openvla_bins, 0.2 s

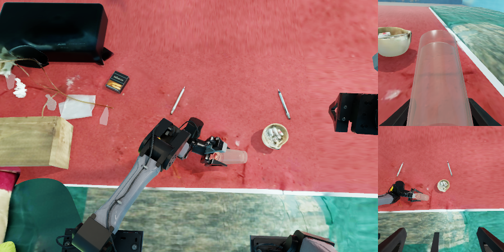R 326 -31 531, 3 -17 98, 100 6 -2, 92. L 146 123 1091, 92 36 17, -28 88 -38, 64. Camera 1105, 0 -35 -94

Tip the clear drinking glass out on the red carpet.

128 128 128 128 128 128 255 133 127 123 124 141 122 110
